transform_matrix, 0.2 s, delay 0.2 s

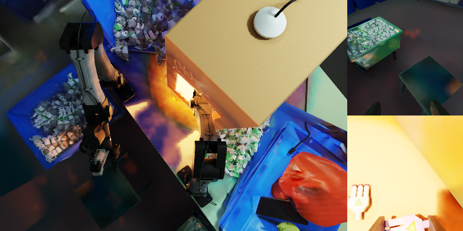R 353 -58 38, 68 -28 -68, -37 -93 1, 47. L -219 -4 173, -51 -74 -44, -82 57 -1, 55. Camera 79 -42 974, 4 6 -100, 80 -60 0
right matrix: 0.633 -0.370 0.680 0.353 -0.241 -0.929 -0.281 -0.058 0.736 0.014 -0.677 0.038; gripper: 0.047
left matrix: -0.254 -0.822 -0.510 -0.219 -0.354 0.570 -0.741 -0.004 0.900 -0.007 -0.436 0.173; gripper: 0.055

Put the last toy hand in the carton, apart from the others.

right matrix: 0.591 -0.401 0.700 0.361 -0.274 -0.916 -0.293 -0.054 0.759 -0.018 -0.651 0.030; gripper: 0.042
left matrix: -0.251 -0.823 -0.510 -0.218 -0.354 0.569 -0.742 -0.004 0.901 -0.006 -0.434 0.173
